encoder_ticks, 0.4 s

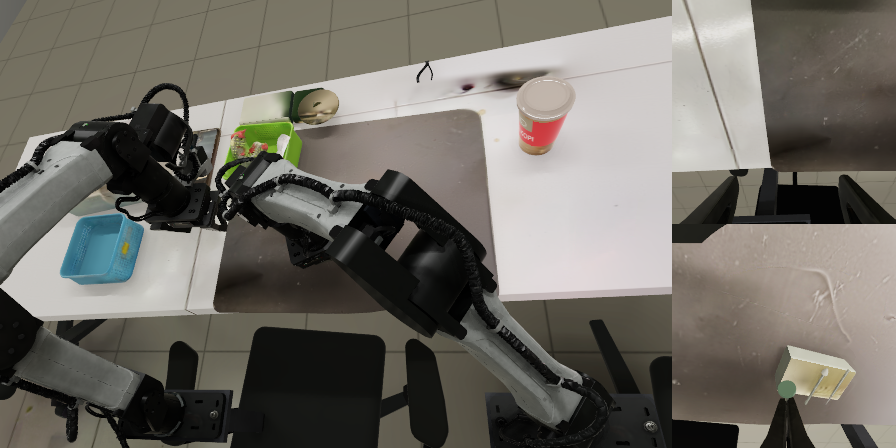R joints 54 129 106 -73 7 38, 260 10 56, 5 -15 -99, 28 -95 16, 1. L joints -13 99 80 -71 0 -9, 302 240 121, -1 0 -100, -6 -100 0, 69. Camera -27 -189 717, 44 27 -86, 4 -96 -28
2661,3513,3256,1219,2131,2477,1,1897,3176,2954,1238,2048,1942,69

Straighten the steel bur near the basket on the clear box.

2620,3462,3160,1304,2052,2621,0,1897,3176,2954,1238,2048,1942,70
